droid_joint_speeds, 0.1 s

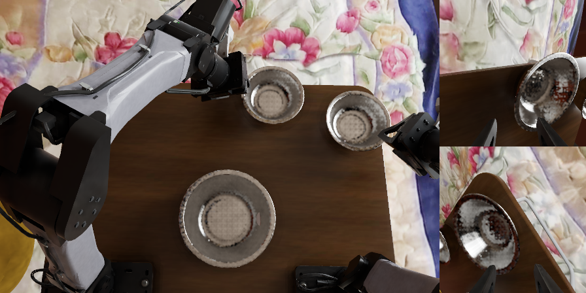R joints -34 84 49 -45 -25 6, 261 -314 66, 36 28 -89, -54 -71 -45, 44. L joints -27 113 82 -40 21 -32, 366 -19 66, 11 -44 -89, 0 -89 45, 45. Camera 55 4 719, 28 1 -96, 2 -100 -1

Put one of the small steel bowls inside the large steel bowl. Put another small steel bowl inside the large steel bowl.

[0.03, -0.03, -0.03, 0.03, 0.02, 0.02, 0.51, 0.00, 0.00, 0.00, 0.00, 0.00, 0.00, 0.50]
